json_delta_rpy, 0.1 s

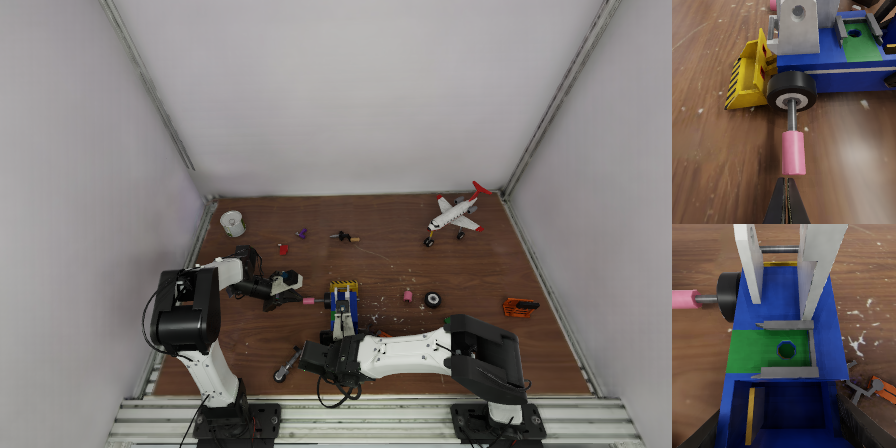R 193 48 53, 70 0 -71, 2 -100 1, 72. L 298 183 49, 3 -80 -60, -100 -1 -2, 3. Camera -110 37 879, 64 3 -77, 1 -100 -4

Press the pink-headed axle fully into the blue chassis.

{"right": {"position": {"x": 0.0, "y": 0.8, "z": 1.3}, "rotation": {"roll": 0.2, "pitch": 0.0, "yaw": 0.0}, "grip": 0.66}, "left": {"position": {"x": 0.0, "y": -3.6, "z": -0.3}, "rotation": {"roll": 0.1, "pitch": 0.0, "yaw": 0.1}, "grip": 0.02}}
